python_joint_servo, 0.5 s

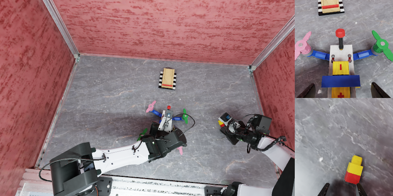R joints -18 88 35 -14 -26 -61, 307 -329 22, 48 30 -82, 71 -69 17, 34. L joints -63 98 58 -12 -37 -39, 273 -17 103, 76 -16 -63, -21 -98 0, 74. Camera 25 54 827, 47 3 -88, 8 -100 1
right.servo_j([-0.314, 1.535, 0.618, -0.236, -0.450, -1.070])
right.gripper.move(0.034)
left.servo_j([-1.106, 1.710, 1.006, -0.204, -0.641, -0.675])
left.gripper.move(0.074)

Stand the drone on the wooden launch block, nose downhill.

right.servo_j([-0.329, 1.490, 0.634, -0.242, -0.454, -1.084])
right.gripper.move(0.035)
